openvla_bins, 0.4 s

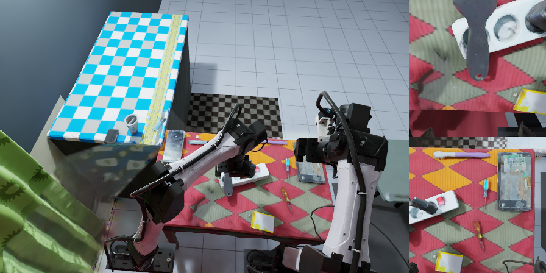R 318 48 727, 2 10 99, 100 7 -3, 92. L 88 134 845, 0 57 82, 100 3 -2, 64. Camera 937, 1 -55 -83

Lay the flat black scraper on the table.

128 128 128 128 128 128 255 126 134 136 128 127 128 177
